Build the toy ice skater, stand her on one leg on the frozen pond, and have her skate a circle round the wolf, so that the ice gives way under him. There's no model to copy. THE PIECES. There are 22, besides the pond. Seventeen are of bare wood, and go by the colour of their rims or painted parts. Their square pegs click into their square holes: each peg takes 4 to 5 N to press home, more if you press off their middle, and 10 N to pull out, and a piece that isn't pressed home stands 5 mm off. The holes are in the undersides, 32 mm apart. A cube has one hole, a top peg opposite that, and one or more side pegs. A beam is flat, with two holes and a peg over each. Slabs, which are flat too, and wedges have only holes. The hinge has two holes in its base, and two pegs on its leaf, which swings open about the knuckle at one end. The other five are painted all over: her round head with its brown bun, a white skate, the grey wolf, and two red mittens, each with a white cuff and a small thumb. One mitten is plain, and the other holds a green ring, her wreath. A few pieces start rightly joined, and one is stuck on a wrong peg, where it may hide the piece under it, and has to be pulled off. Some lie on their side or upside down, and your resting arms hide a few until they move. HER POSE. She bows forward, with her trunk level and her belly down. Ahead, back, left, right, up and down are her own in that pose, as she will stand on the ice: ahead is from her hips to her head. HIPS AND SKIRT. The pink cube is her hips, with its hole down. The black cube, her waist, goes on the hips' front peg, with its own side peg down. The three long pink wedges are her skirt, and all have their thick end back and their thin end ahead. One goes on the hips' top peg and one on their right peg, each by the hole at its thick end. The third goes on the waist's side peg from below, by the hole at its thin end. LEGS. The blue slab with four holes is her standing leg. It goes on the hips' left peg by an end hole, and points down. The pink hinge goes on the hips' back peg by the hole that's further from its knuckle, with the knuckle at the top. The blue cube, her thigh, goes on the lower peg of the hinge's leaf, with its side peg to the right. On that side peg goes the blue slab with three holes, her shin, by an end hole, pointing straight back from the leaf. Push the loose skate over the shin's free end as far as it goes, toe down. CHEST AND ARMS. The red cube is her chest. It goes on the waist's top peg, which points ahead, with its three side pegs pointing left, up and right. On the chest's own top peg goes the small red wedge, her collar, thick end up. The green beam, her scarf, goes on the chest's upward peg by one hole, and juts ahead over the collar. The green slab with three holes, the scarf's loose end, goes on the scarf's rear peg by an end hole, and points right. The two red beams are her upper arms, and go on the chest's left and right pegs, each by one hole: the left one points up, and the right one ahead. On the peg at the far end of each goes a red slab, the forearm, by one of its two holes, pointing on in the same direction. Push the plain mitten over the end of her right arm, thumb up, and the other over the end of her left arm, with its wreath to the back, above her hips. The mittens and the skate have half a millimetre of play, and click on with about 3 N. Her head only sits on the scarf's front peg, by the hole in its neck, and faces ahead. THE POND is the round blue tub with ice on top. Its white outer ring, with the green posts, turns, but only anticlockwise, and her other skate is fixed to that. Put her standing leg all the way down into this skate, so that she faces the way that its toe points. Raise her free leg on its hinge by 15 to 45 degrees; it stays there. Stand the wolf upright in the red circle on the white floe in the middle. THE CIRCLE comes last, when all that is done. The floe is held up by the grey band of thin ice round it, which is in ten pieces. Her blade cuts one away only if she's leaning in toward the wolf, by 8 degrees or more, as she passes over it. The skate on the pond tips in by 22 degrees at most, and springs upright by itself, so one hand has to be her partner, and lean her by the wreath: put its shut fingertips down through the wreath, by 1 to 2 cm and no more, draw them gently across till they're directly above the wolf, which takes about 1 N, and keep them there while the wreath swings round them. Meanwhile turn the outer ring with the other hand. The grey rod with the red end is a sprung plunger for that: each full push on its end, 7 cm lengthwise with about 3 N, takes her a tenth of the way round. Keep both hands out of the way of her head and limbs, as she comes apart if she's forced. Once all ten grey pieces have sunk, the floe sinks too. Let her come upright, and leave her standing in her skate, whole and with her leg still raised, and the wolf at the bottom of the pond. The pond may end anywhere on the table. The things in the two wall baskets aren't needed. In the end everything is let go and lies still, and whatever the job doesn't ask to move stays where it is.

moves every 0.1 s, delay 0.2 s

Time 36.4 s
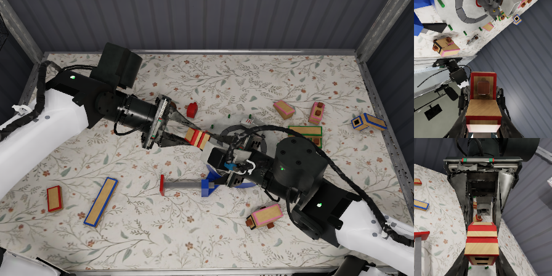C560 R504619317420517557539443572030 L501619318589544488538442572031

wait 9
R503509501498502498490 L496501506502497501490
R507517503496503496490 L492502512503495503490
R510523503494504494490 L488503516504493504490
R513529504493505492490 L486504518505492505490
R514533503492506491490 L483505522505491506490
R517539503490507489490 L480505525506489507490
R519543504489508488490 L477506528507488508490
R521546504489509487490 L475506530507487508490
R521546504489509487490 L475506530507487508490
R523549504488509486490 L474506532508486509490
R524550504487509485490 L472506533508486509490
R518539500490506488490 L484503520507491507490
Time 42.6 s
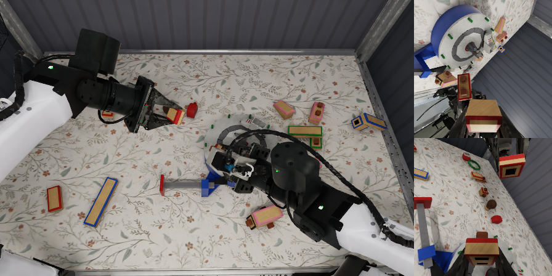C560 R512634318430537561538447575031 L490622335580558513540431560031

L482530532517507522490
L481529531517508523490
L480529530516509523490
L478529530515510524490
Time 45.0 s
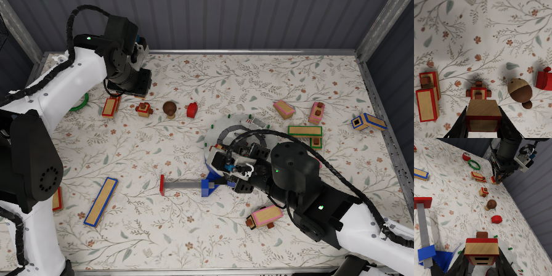C560 R512634318430537561538447575031 L460651374511591540597498478031

L495530500497500503490
L496528501498500503490
L496526501497499503490
L496523501497499503490
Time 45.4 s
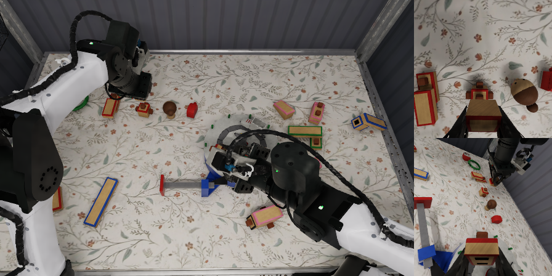C560 R512634318430537561538447575031 L460654374511591540597498477031

L496520501497499503490
L496520501497499503490
L496520500497499503490
L496520500497499503490
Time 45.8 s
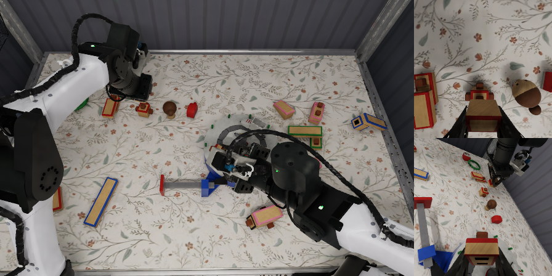C560 R512634318430537561538447575031 L460655374511591540597498477031

L496520500497499503490
L496520499497499503490
L496520499496499503490
L496519499496500502490
L497515499497500502490
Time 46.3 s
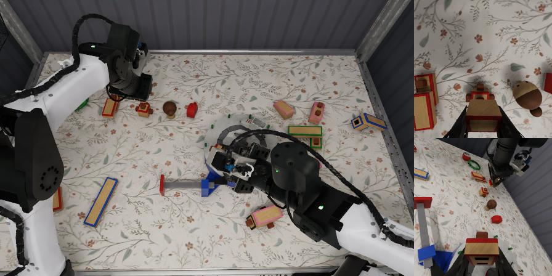C560 R512634318430537561538447575031 L459656375510591540597499477031

L497512499498500502490
L497511499
L497511499
L497512499498500502490
L497512498497500502490
L498511498
L498510499
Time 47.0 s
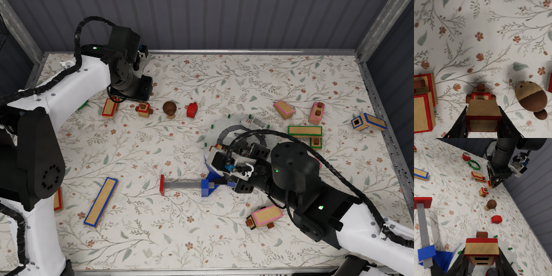C560 R512634318430537561538447575031 L459658375510591539597499477031

L498509499
L498508499
L498508499
L498507499
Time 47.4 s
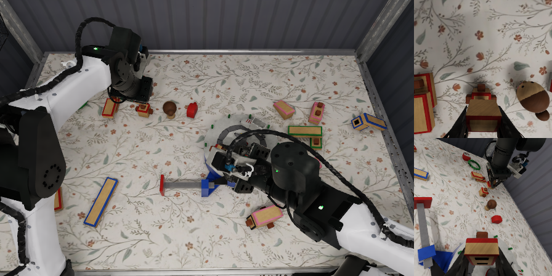C560 R512634318430537561538447575031 L459658375510592539597499477031

L498506499
L498504499
L499504499
L498503499
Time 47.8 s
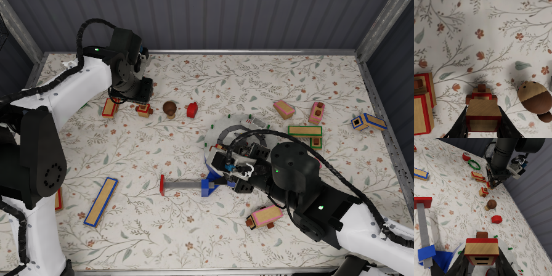C560 R512634318430537561538447575031 L459659374509592538597500477031

L498506499
L499508498497499501490
L499509498496499501490
L499511497495499500490
L500510497495499500490
L500506498495499500490
L501502500497500500490
hold
